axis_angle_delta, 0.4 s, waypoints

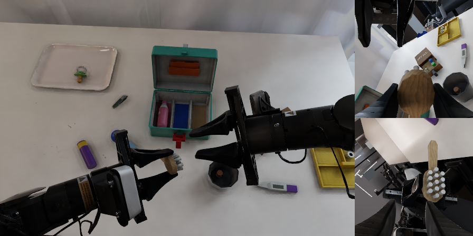R 188 -23 295, 0 91 -41, -66 -31 -68, 32. L 167 34 241, 46 -85 -24, -74 -21 -64, 36. Camera 6 10 693, 50 2 -87, 5 -100 1

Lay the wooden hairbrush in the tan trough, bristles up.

right position: 0.0 0.0 0.0; gripper: 3.2
left position: -0.8 -0.6 4.0; rotation: -0.81 -0.45 -0.37 13.4; gripper: 0.0
